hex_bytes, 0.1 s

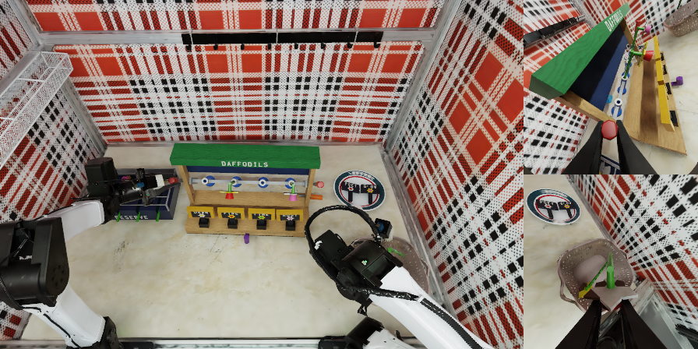R 277 680 283, 63 65 43, 75 -38 -53, 24. L -263 681 545, 86 22 46, 26 60 -76, 19. Camera 877, -1 77 64, 100 1 0

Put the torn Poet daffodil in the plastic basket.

800800800800800800877800800800800800800FFF
